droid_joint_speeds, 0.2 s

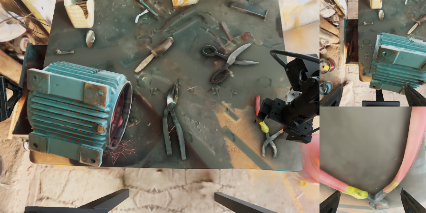R joints 8 108 66 -58 -5 35, 281 -254 19, -17 8 -98, -46 -89 1, 91. L joints 12 78 98 -84 5 12, 278 354 306, 46 1 -89, -1 -100 -2, 92. Camera 155 52 658, 28 3 -96, 2 -100 -2

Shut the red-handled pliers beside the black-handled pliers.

[-0.01, 0.01, 0.01, 0.00, 0.00, -0.01, 0.00, 0.00, 0.00, 0.00, 0.00, 0.00, 0.00, 0.00]
